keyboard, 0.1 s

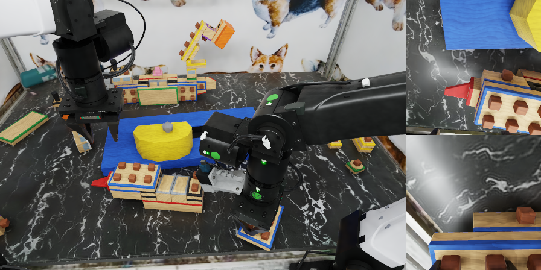R 97 444 257, 0 100 -2, 46 2 89, 45. L -199 349 387, -1 100 1, 99 1 11, 44. Camera 505, 0 67 74, 100 0 0

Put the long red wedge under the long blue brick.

R> a2 r3 w3 i1 x45 L> a14 f2 w1 i1 q3 z7
